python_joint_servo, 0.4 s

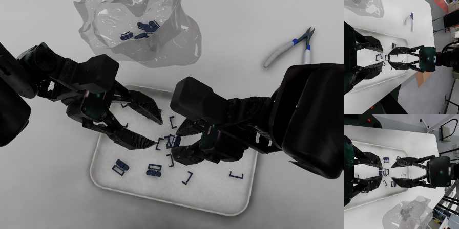R joints -55 -33 78 -101 -46 46 13, 420 46 49, 15 58 -80, 96 -27 -1, 27. L joints -46 40 -60 -74 13 -1 -70, 436 91 63, -18 -69 -71, -97 25 0, 36. Camera 152 -6 852, 37 8 -92, 3 -100 -7
right.servo_j([-0.965, -0.585, 1.364, -1.756, -0.796, 0.803, 0.234])
right.gripper.move(0.027)
left.servo_j([-0.805, 0.696, -1.055, -1.283, 0.228, -0.025, -1.216])
left.gripper.move(0.036)

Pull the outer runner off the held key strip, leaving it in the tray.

right.servo_j([-0.971, -0.579, 1.369, -1.748, -0.790, 0.799, 0.240])
right.gripper.move(0.016)
left.servo_j([-0.801, 0.686, -1.061, -1.277, 0.221, -0.026, -1.209])
left.gripper.move(0.037)
